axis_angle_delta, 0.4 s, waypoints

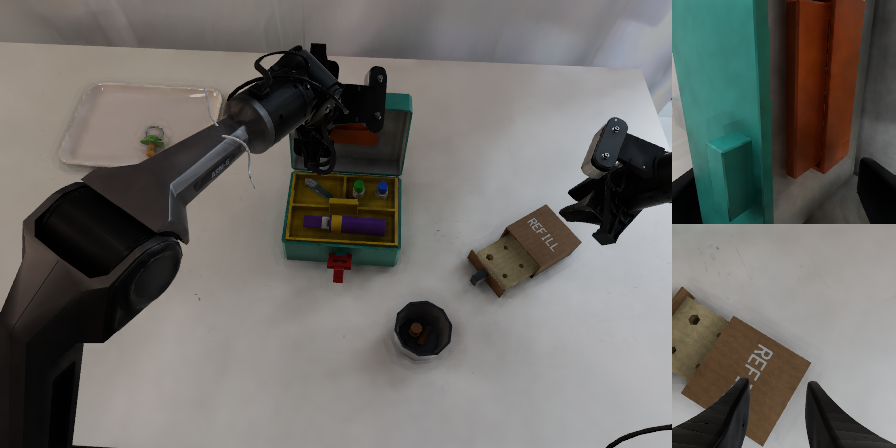R 391 -313 110, 25 43 -87, 88 -48 1, 32. L 511 56 140, 57 -1 -82, -82 2 -57, 79. Camera 6 10 693, 50 2 -87, 5 -100 1

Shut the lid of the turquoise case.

right position: 0.0 0.0 0.0; rotation: -0.74 -0.16 0.65 0.1; gripper: 3.2
left position: -3.6 0.3 0.9; rotation: -0.34 0.88 0.33 1.2; gripper: 8.0
